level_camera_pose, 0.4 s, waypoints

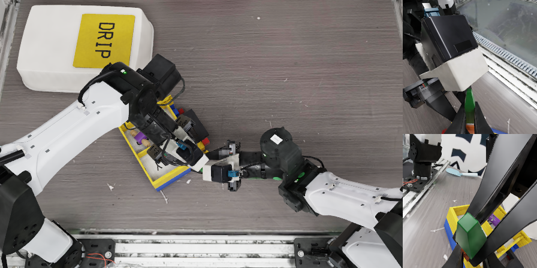R -19 719 186, -97 24 8, -2 -39 92, 22. L -18 673 172, 64 59 -49, -67 13 -73, 11. Camera 851, -2 94 33, 100 2 0
R495680296403524508498461592022 L495668293564559451433513427011

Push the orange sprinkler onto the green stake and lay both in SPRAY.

R494675295402517506498456590000 L493674296560565453432511428000
